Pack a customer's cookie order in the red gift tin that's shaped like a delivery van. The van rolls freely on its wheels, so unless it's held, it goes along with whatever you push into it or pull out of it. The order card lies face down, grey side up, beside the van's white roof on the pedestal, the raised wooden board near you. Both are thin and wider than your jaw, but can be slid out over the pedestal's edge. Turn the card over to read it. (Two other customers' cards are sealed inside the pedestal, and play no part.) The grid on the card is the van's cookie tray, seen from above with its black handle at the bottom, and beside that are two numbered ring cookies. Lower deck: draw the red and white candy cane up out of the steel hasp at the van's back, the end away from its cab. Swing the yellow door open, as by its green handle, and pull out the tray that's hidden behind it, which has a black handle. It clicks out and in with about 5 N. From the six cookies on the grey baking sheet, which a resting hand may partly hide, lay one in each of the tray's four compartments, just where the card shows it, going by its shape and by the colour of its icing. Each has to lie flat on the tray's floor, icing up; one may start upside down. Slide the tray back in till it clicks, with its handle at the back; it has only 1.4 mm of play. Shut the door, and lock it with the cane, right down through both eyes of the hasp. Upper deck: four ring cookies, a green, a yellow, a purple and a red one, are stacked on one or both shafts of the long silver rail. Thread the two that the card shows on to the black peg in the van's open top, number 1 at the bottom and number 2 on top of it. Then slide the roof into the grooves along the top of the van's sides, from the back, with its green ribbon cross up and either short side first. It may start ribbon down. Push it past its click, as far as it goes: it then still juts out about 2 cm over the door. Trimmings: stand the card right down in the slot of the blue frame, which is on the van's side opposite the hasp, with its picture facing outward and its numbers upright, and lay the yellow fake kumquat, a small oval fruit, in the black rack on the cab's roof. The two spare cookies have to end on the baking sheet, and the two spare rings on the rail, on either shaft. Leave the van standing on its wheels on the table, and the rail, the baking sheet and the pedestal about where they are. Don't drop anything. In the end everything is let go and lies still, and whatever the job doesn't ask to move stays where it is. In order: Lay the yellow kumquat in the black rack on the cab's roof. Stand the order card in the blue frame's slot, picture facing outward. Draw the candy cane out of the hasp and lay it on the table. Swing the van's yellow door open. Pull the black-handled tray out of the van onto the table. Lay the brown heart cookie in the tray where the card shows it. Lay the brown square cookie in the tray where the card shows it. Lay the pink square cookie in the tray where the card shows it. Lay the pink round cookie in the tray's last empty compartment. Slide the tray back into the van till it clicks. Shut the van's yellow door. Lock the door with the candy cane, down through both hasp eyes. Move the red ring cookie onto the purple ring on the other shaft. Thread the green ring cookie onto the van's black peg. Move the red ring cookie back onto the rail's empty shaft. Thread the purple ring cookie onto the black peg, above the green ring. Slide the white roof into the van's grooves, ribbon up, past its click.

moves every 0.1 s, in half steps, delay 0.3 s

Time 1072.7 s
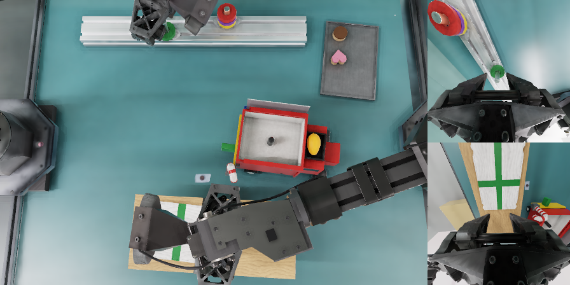C577 R495673249500600501512499599054 L465690359501600500458500409052

L499508497
L500504500
hold
hold
